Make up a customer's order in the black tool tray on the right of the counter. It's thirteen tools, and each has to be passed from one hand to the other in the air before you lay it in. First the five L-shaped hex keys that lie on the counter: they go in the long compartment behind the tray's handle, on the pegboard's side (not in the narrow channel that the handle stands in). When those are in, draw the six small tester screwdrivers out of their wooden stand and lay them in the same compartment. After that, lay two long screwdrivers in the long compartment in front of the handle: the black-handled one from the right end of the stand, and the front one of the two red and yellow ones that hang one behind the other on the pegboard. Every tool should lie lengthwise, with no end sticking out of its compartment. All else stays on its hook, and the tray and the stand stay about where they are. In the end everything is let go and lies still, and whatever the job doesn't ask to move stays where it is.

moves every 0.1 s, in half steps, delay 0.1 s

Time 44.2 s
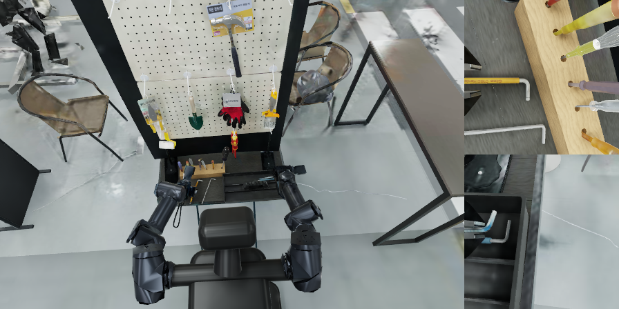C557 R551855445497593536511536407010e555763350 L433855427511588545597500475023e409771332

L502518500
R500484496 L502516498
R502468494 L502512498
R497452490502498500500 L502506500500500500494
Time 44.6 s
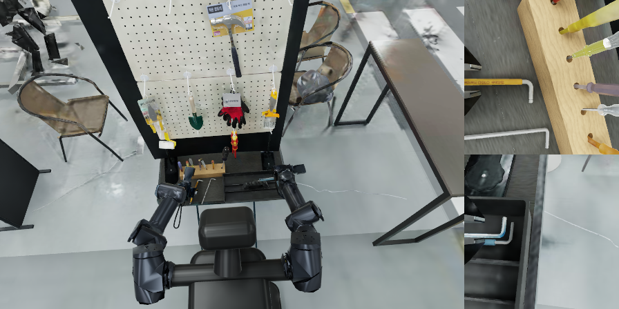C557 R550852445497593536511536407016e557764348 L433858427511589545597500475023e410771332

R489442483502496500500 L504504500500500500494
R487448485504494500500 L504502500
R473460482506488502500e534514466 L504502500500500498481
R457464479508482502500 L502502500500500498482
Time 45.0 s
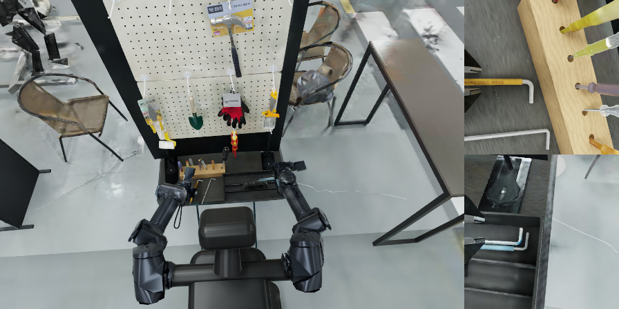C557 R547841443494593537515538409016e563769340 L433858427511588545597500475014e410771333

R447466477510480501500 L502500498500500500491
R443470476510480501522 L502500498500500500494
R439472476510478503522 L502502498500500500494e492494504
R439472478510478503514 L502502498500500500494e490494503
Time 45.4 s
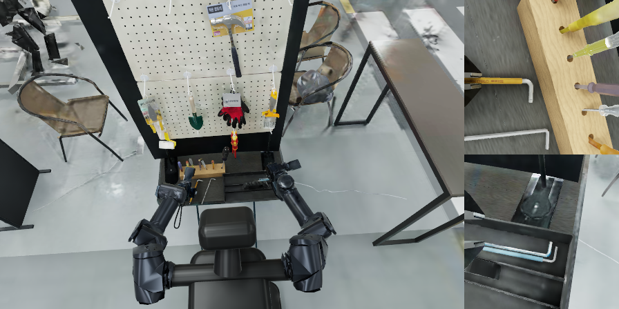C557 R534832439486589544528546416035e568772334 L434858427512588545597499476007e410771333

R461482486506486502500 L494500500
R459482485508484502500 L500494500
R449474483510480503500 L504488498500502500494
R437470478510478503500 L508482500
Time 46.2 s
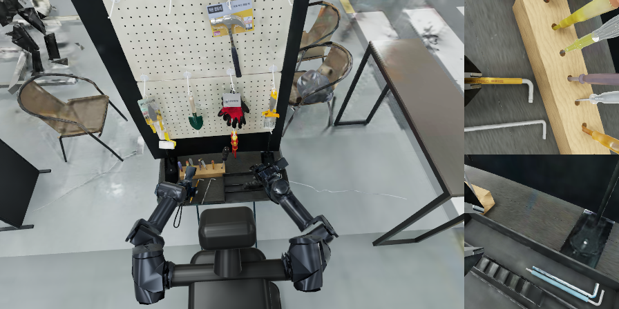C557 R513821433471582549546557432038e569773330 L436852427513587548596502471007e407771331

R461480486506486500500 L529470492506508500494
R459480485508486502500 L535468492506512500494
R447472485510480503500 L547458489508516502494
R439468480510478503500 L557448489510518503494
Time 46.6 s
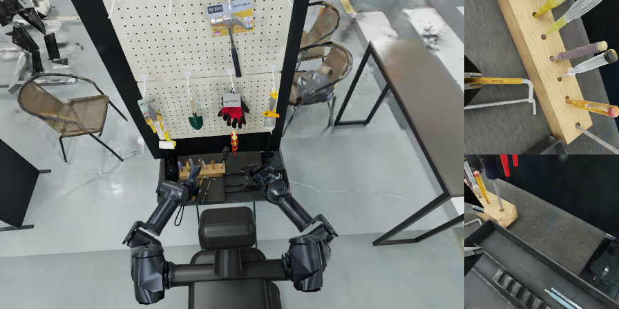C557 R504817430465579550552561440038e569773330 L442845426515585551593505465007e405772329

R459476489508486502500e490504499 L543466489506512500494
R459476489508486502500e488506499 L541466488508512502494
R449472485510482503500 L549458485510516503494
R439468484510480503500 L559450486510520503494
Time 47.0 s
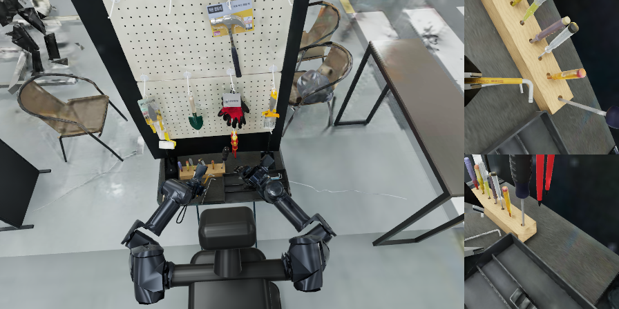C557 R495812427458576550558565451038e568774330 L450836425518582555590509457007e403772328

R457476489508486502500 L539468488506514502494
R472482494506490502500 L541464492508514502494
R478488495504492502500 L549456489510516503494
R476486495504492502500 L561446488512520503494
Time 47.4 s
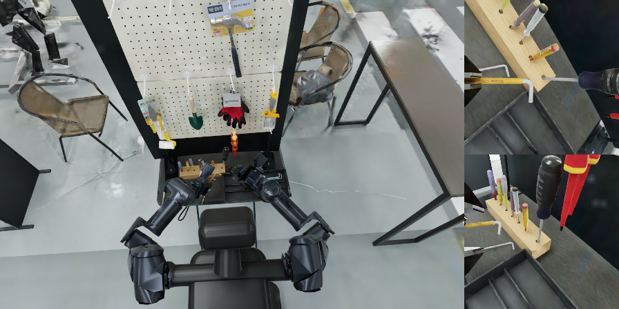C557 R487808425452573549562568460038e566774332 L458828423522579557584514448007e403771328

R482488495502494500500 L541464490508514502494
R490492497 L539464488506512502494
R496496500 L543460483506512502494
L551454483508514500494
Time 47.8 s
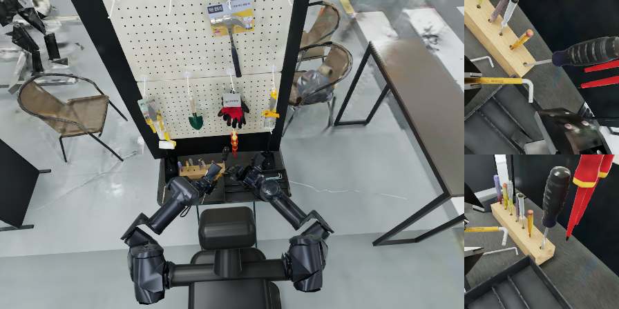C557 R484806424450572549563569463038e566773332 L467818421526575560579520441007e403770330

L539468484504512500494
L531476482502506500494
L527478480
L527482480
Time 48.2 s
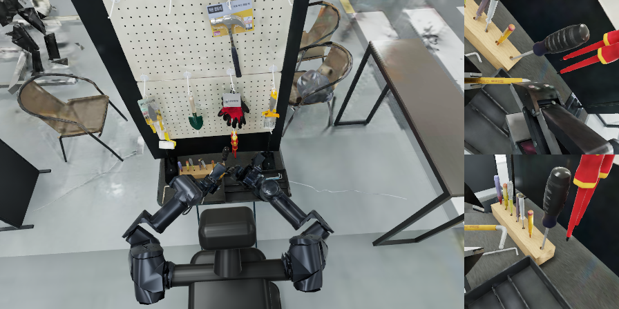C557 R484806424450572548563568463038e566773333 L473811419528574562576522439007e404770331

L521488481
L517490483
L517492485e494492508
L517492485498504500494e491490509
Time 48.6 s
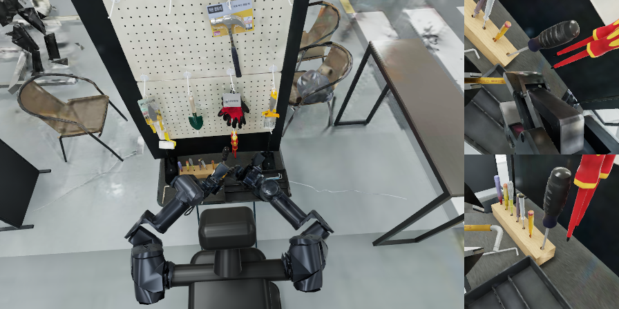C557 R484806424450572548563568463038e566773333 L475809417528574561576522439007e406771331

L513492489
L515492487
L515494489
L510498493
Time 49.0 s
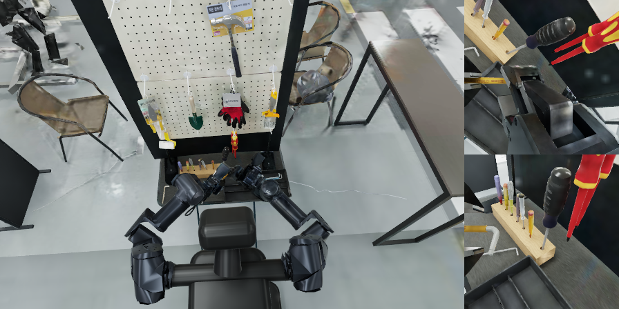C557 R484806424450572548563568463038e566773333 L476807416528574561576522439007e406770332

L506502492e488492503
L506502492e488492503
L504504494
L506504494
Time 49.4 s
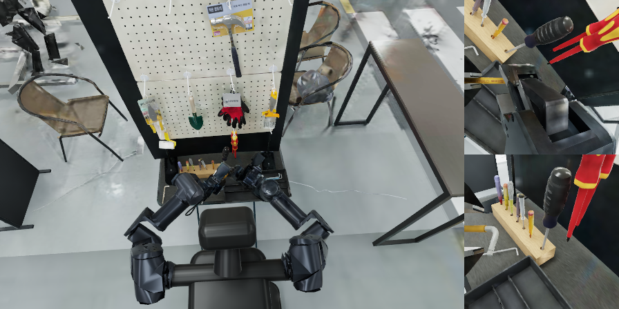C557 R484806424450572548563568463038e566773333 L477806416529574561576522438007e405769333

L504502494
hold
hold
hold
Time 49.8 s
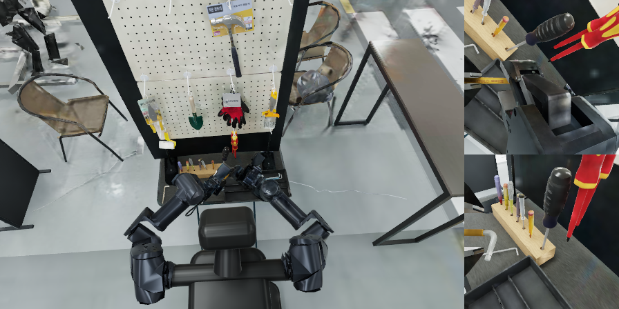C557 R484806424450572548563568463038e566773333 L477807415529574560575522438007e405769333

hold
hold
R500500500500500500462
R500500500500500500462
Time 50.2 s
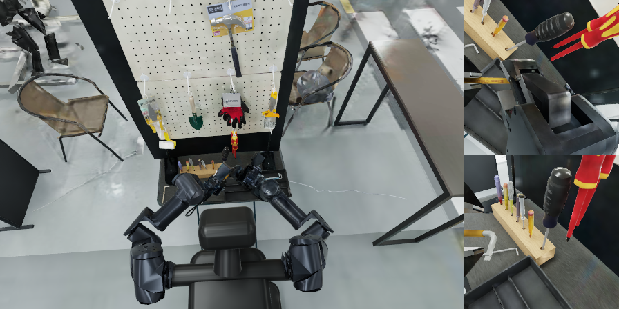C557 R484806424450572548563568463031e566773333 L477807415529574560575522438007e405769333

R500500500500500500476
R498498500502500502494
R498500500502500502494
R500500500500500500494
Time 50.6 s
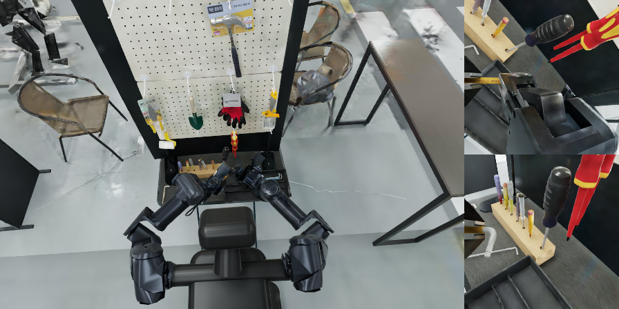C557 R484806424450572549563568463007e566773333 L477807415528574561575522438007e405769333

L504500498500502500518
L504496498500502500518
R507498508500504500494 L494486494500498500514
R517498517498508500494 L480476495
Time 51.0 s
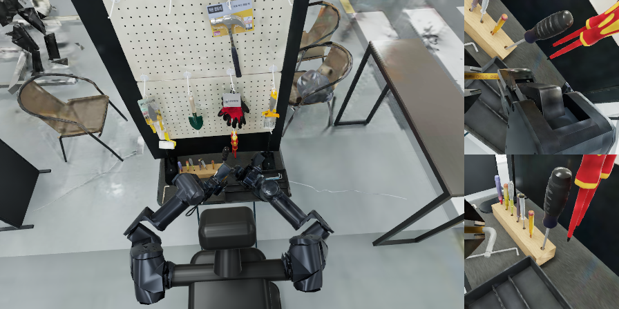C557 R484806424450572549562569463007e566773333 L477806414529574560575521437022e404769333

R540506527494514498494 L456494497498490498500e471492490
R560514534490520497494 L432516502494484498500e457492481
R548514527492516498494 L442520504496486500500
R549520521492516498494 L447524507496488500500
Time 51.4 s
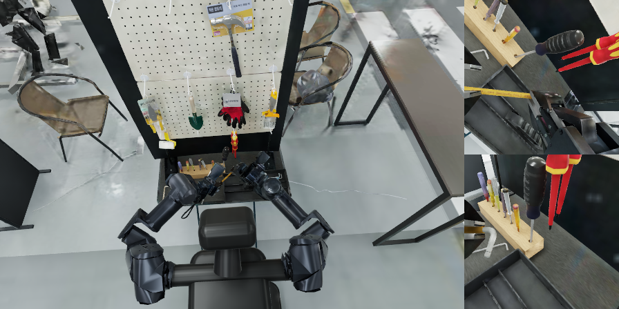C557 R491807429455574550559567455007e566773333 L470805414527575560579519442023e400768331

R555528517492518498494 L440534504494486500500
R565536518490520495494 L425540507494482500500
R546528509492512496494 L452528503496488500500e471490488
R546526509494512498494 L452528503496490500500e471486490
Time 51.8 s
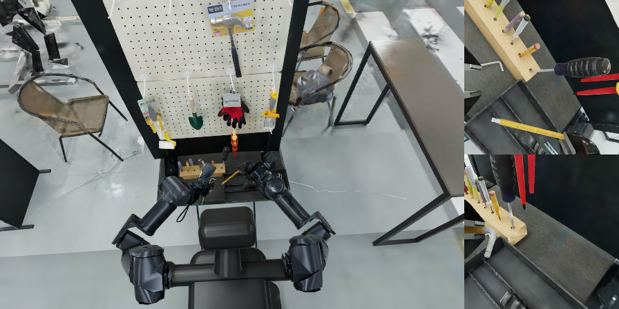C557 R500811433461577551554564445007e567773332 L460811414523577560584515448023e395769326

R555534513492518498494 L439532508494488500500
R567540516488522495494 L425540507494484500500
R544526509492512496494 L452526505496488500500
R544524509494512498494 L450528503496488502500
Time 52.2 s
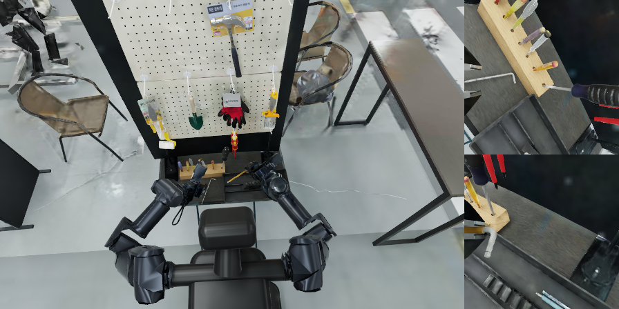C557 R509816435468580551548560437007e568773332 L450817415520578559588512455023e390767324

R557532514492518498494 L441532506494486500500
R567538516490520497494 L426542505492484500500
R544526509492512498494 L452526505496490500500
R543522511494514498494 L450526503496490502500
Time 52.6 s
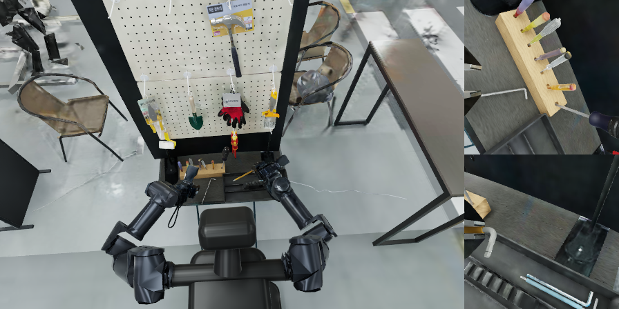C557 R518822438474582550542557429007e568773332 L440823416516580557592509462023e388767321

R555528515492518498494 L440532504496486500500
R565534516490520497494 L424540505494482500500
R541520511494512498494 L450528503496490500500
R539520512494512498494 L452526503496490502500
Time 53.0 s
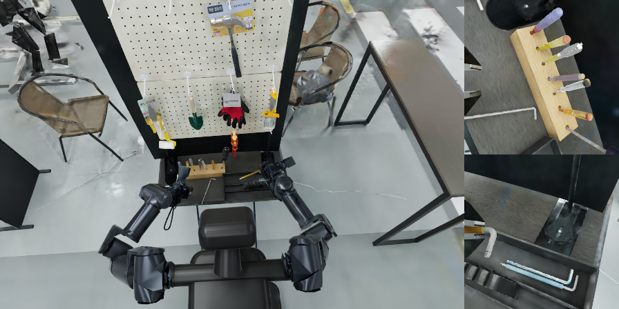C557 R528827440480585549535553422007e568772333 L430829417513582556595507469023e386766319

R553528515492518498494 L440532504494486500500
R565532518490520497494 L426540505494484500500
R539520510494512498494 L448524505496488502500
R539518512494512498494 L452524501496488502500
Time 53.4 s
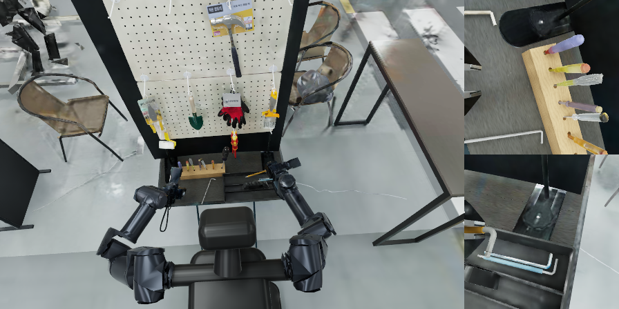C557 R537832443486588546527548417007e567771335 L420835418509584554597505477023e385766318

R549528515492516498494 L442532504494486498500
R563532518492520498494 L428540504494484498500
R539518510494514500494 L450522505496490502500
R530524508496510500494 L450522505496490502500
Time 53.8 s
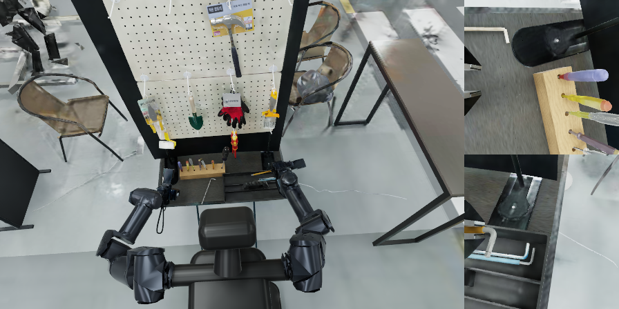C557 R546837445492590543519544412007e565769339 L410841418506586551599502485023e385766318

R531538510496510498494 L441530506496486500500
R536544508492510498494 L436536504494486500500
R522528505494506500494 L456522505496490500500
R512524505 L464518506498492502500
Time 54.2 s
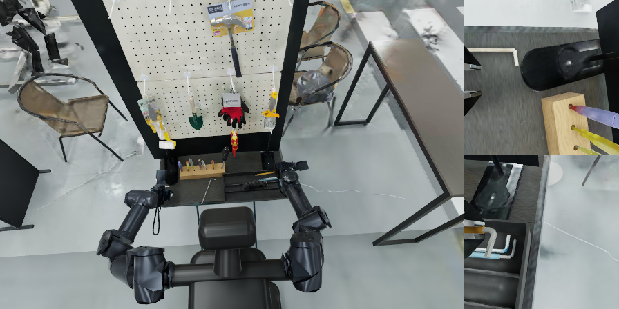C557 R551844447495591541513541410007e562767343 L400847419503587549600500492023e385765320

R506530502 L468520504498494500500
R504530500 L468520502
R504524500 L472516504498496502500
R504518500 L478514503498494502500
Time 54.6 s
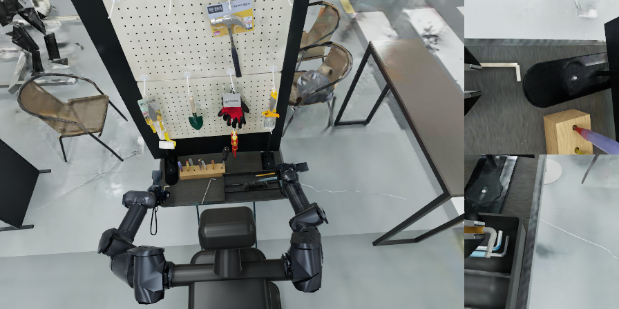C557 R552849448495591541512541410007e559765347 L395851419502588548600500496023e386765322

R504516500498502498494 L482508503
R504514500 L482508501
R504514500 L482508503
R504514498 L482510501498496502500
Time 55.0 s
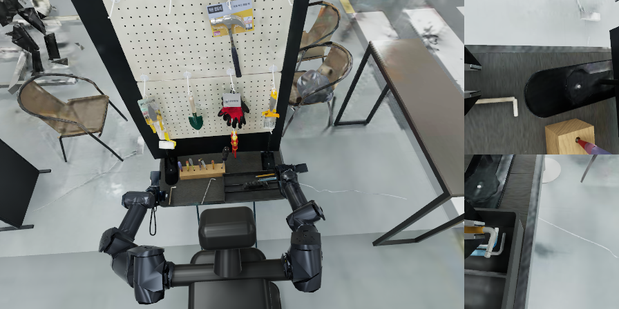C557 R552853448496591541512541410007e557763350 L392853420502588547600499498023e387765323

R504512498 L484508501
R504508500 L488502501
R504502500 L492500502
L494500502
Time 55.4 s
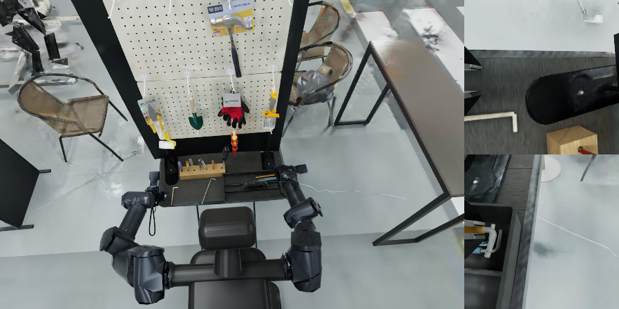C557 R553854448496591541512541410007e554760352 L391855420501589547600500499023e388765324

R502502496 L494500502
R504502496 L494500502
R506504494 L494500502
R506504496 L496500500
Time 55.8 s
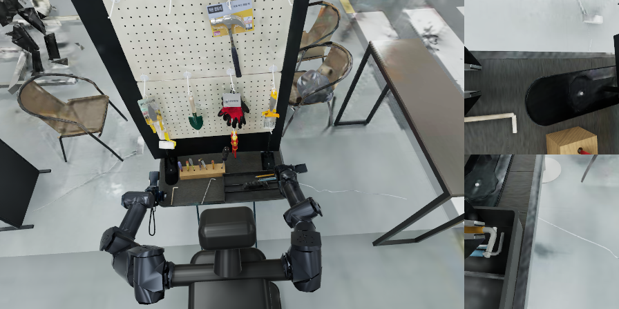C557 R552854449496591541512541410007e554760352 L390855420500589547600500499023e388765324

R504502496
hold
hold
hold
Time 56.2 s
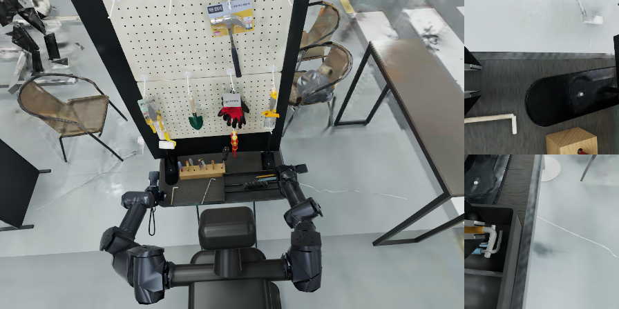C557 R553854448496591540512541409007e555761352 L390855420500589547600500499023e388765324

hold
L506500498
L514500497
L530500494
L541502490
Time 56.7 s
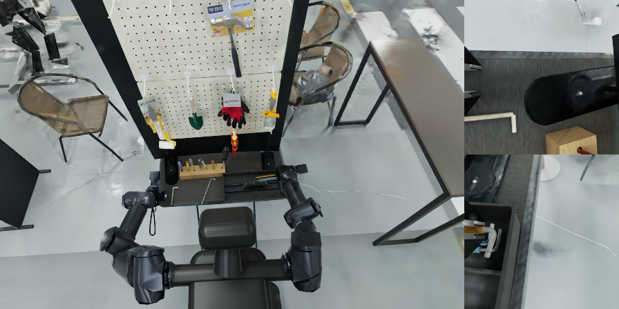C557 R553854448496591540512540409007e555761352 L391854420499588547600501500023e388765323

L537502490
L531502492
L524502493
L522502493
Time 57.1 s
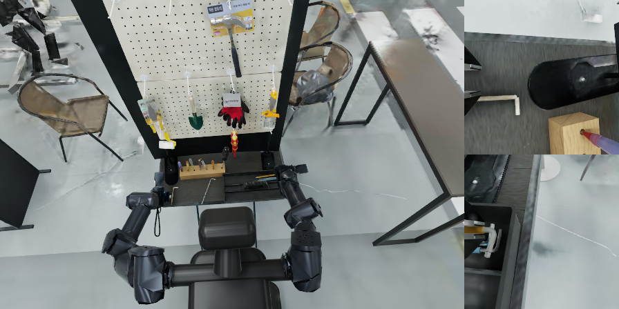C557 R553854448496591540512540409007e555761352 L397854418499588547600501499023e389767322

L518500493
L518500493
L518502495
L518502495
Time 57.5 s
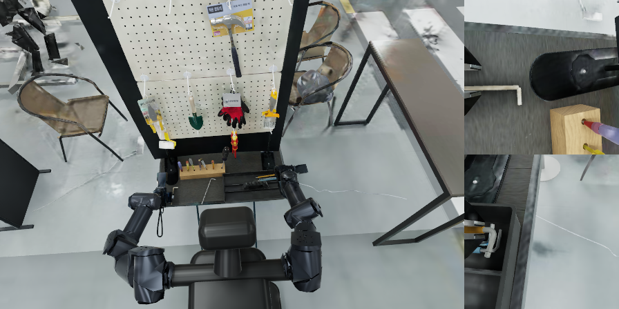C557 R553854448496591540512540409007e555761352 L400854418500588547600501499023e390768321

L514500495
L508500496
L504502498
L504502498
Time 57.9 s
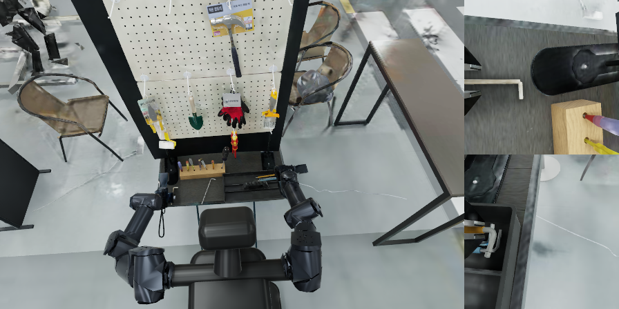C557 R553854448496591540512541409007e555761352 L402854417500588547600501499023e390769321

hold
hold
hold
R500500500500500500514 L502506498
R500500500500500500511 L500510498
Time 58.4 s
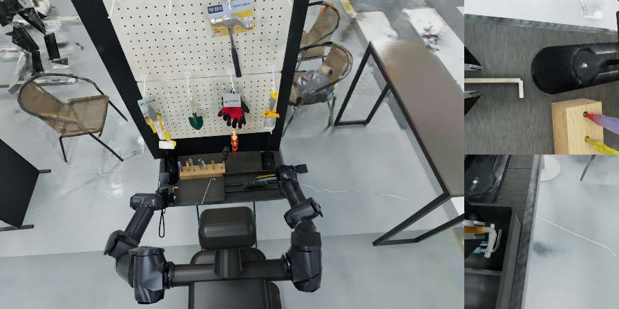C557 R553854448496591540512541409008e555761352 L403855417500588547600500499023e390769321

R500500500500500500508 L500514500
L500520500
R500488498 L500516502
R500476496 L500510502
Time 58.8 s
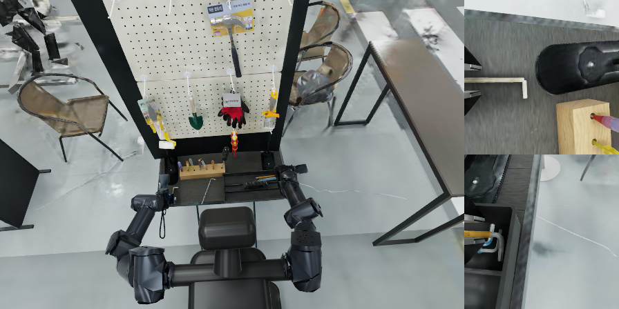C557 R553853448496592540512540409017e556762350 L403858416500589546600500499023e391769321

R496458492 L500504504502500500495
R491442483502498500500 L500502502502500500495
R493462490
R479472485504490502500 L498502500500500500480
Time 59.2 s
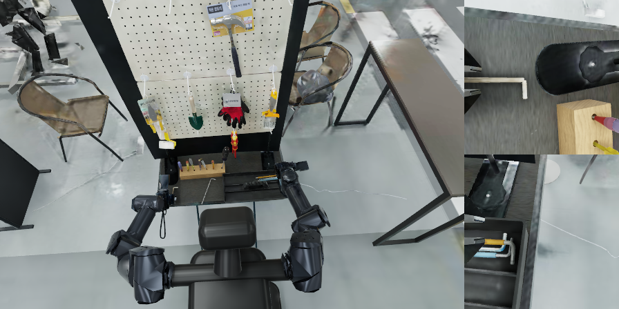C557 R552844447496591541513541410017e563767342 L403859417500588547600500499019e392769321

R461462480506486502500 L500502502500500500481
R465464486506488502500 L498500502500500500491
R459476481506486500521 L500500500500500500495
R445474481508482500521 L500500500500500500495
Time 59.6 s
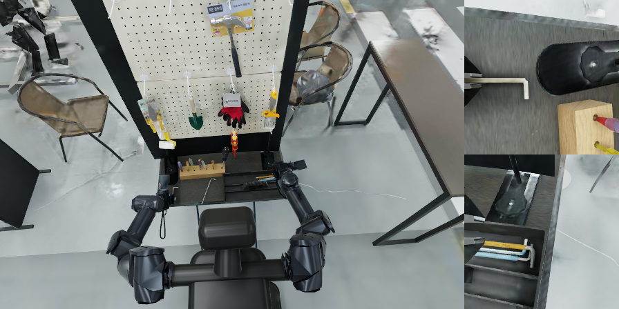C557 R545837444491590544519544413020e566770337 L403859417500588547600500499005e392770321

R443476480508480502514 L500500500500500500495
R443478478508480502500e515506481 L504492500
R441474478508480502500 L506484500500502500495
R443476480508482500500 L506484500
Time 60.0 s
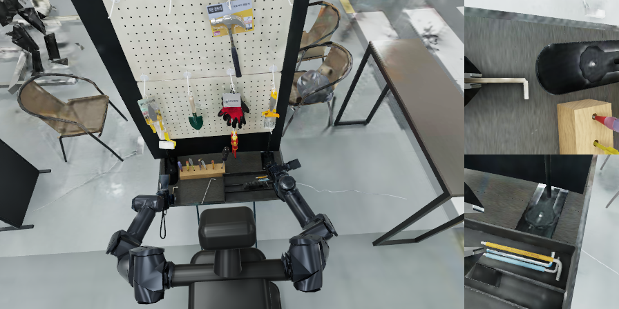C557 R534831440484587547530550419038e569772333 L403858417500588547600500499005e392769321

R443476480508480500500 L524474501504508502495
R439474478508478502500 L546462501506514502495
R445474481508482502500 L548462501506514502495
R449476483508484502500 L550466501506514502495
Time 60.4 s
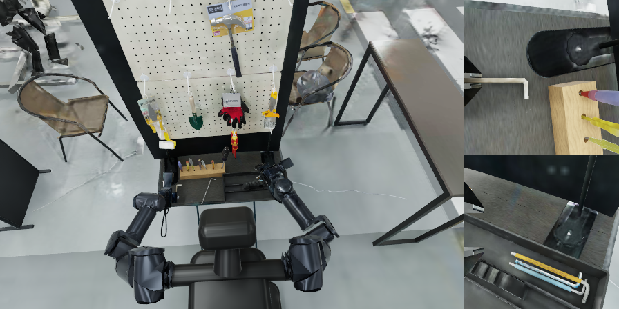C557 R522825437476584550540555427038e570773331 L409852418502587549600502493005e390769320

R447478481508482500500 L558466500506518502495
R445476483508482500500 L566462500508520502495
R461484488506486502500 L542474501506512502495
R461482488506486502500 L542476501504512502495
